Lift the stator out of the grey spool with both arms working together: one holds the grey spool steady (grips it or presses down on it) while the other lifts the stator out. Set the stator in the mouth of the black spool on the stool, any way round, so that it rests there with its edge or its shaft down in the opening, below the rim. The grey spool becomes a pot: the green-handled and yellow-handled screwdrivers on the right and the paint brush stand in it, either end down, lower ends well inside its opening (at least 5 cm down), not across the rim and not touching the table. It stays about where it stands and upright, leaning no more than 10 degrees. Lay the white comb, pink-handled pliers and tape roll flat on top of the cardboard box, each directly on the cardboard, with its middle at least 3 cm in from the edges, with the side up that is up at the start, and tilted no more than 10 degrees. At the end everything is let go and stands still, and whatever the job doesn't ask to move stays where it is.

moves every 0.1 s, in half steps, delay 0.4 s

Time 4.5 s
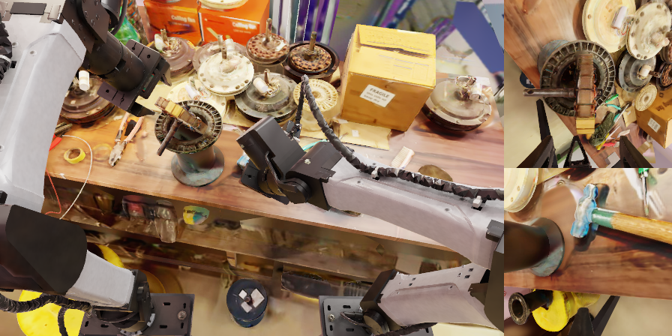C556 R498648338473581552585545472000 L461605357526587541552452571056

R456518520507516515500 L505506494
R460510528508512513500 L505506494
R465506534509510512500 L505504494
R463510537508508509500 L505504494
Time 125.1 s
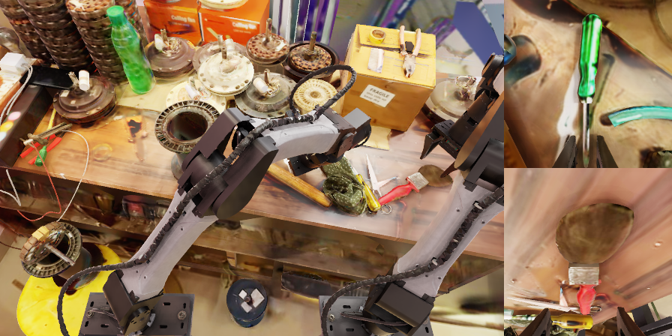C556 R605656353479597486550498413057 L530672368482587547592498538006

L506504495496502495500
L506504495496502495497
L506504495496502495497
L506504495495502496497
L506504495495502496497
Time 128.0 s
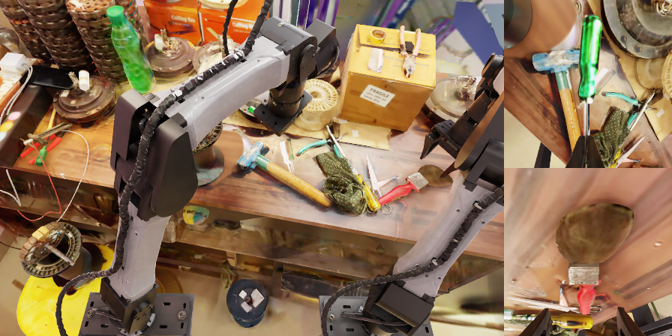C556 R605656353479597486550498413057 L515629366508595530566473570004

L439402488490468453497
L442412487490468453497
L446420490491468451497
L447428491493468452497
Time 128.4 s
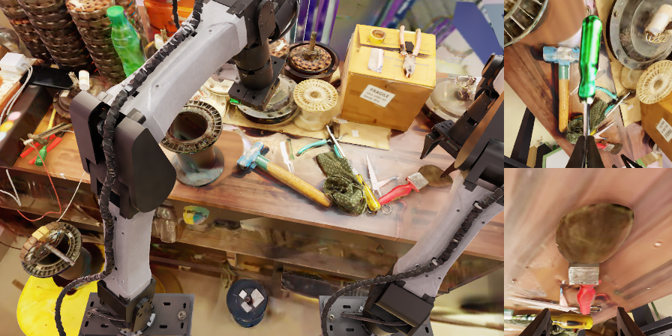C556 R605656353479597486550498413057 L505617368522594525545467583004

L447436491493468452497
L450440493493468452497
L452440497493468452497
L456440500493468452497
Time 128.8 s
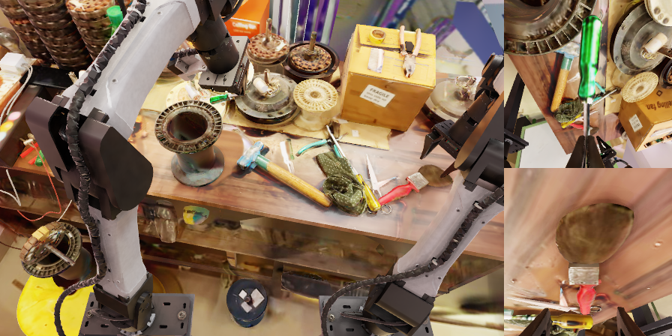C556 R605656353479597486550498413057 L494610367535591522522469592004

L456440500493468455497
L474446495499478464497
L476448495499480467497
L479450492500482470497
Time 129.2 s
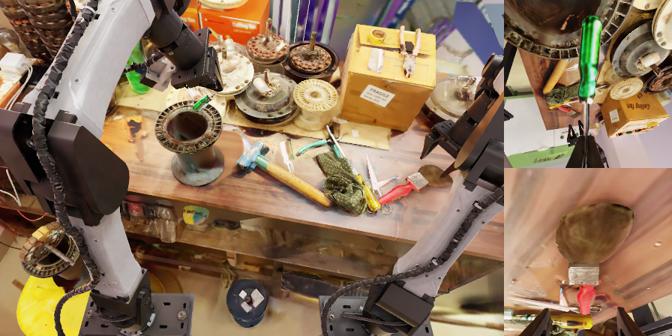C556 R605656353479597486550498413057 L483607368549584521495478597004

L474452495500482470497
L478456493502486477497
L486456489503488480497
L488456489503490482497
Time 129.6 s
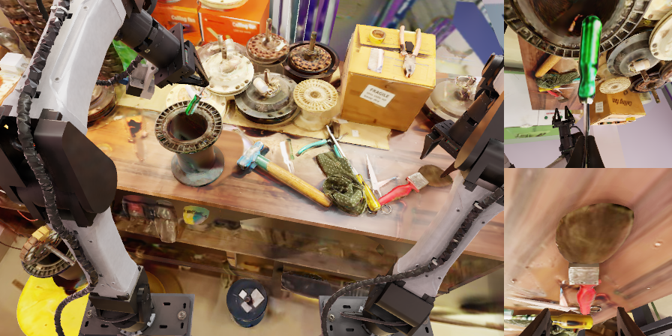C556 R605656353479597486550498413057 L478605369557579522483485597004

L486456489503488482497
L482458491503488482497
L486460489503490485497
L487462488503492485497
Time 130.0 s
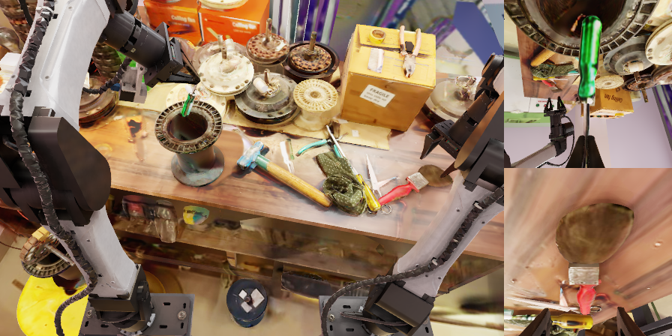C556 R605656353479597486550498413057 L475604370561576523475491596004

L489462487503492485497
L492464487504494488497
L495464486507494490497
L498464486509496492497
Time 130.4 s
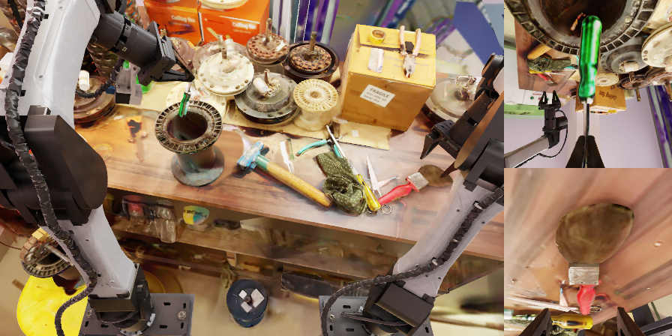C556 R605656353479597486550498413057 L472604370564573525469495595004

L497464488509498494497
L497460490512498494497
L496460492512498494497
L496460492512498494497
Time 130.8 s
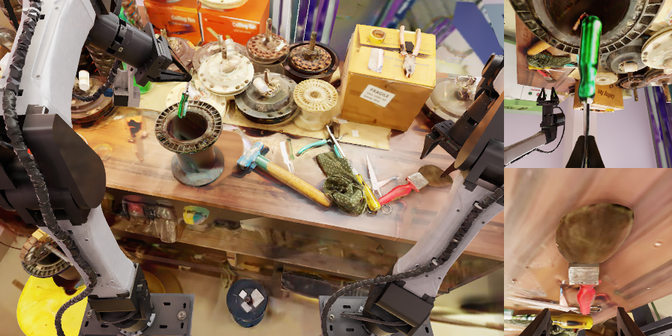C556 R605656353479597486550498413057 L471604370565572524467498594005

L496460492512498494497
L496460492512498494497
L499460492512498494497
L499464492511498496497
L501472496510500497497
L501482498507500498497
L500486500
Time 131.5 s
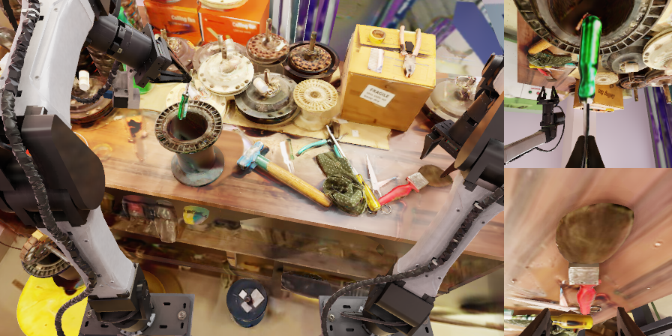C556 R605656353479597486550498413057 L471603369565571526466497594005

L500486500
L500486500
L500486500
L500486500
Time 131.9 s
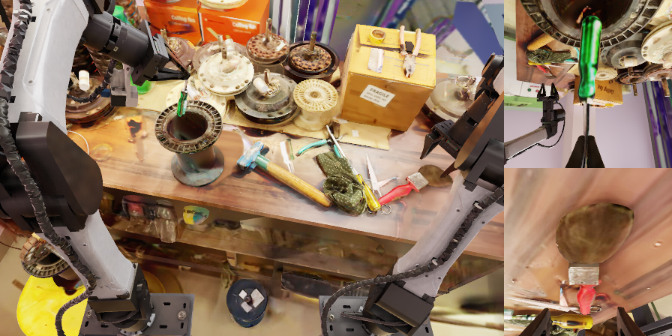C556 R605656353479597486550498413057 L471601369566570527466496594005

L500486500
L500488500
L499492502
L499496502
L499496502
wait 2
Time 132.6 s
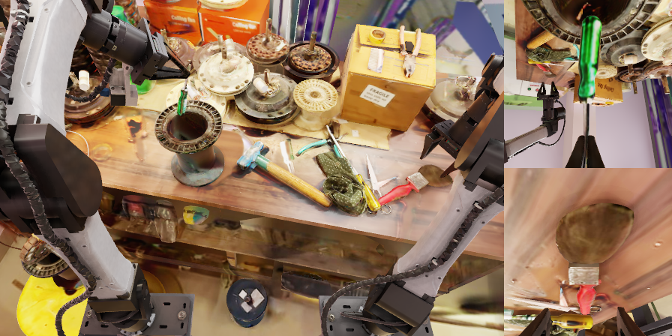C556 R605656353479597486550498413057 L471600368566569528466495594005

R498506499 L499504502
R497510498 L498510503
R494522495 L495530504497500500497
R490534493 L495548504
R491542496 L492570507493500502497
R493544500505502496500 L492578511
R498540506508502496500 L489582514498502503497
R498536509508502496500 L488582516499502504497
